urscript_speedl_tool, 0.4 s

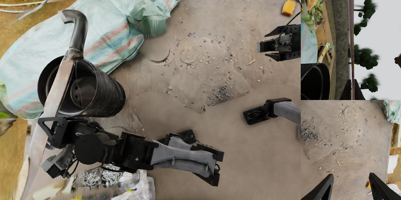R 326 647 284, -43 85 32, -9 -39 91, 61. L -337 398 8, -95 -8 31, 7 -100 -5, 4. Camera 944, -16 98 14, 99 16 0

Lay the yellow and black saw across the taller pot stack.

speedl(in_tool([0.000, 0.000, 0.000, 0.00, 0.00, 0.00]), a=5) # right
rq_move(83) # right
speedl(in_tool([0.072, -0.075, 0.018, 0.00, 0.21, -0.16]), a=5) # left
rq_move(255) # left
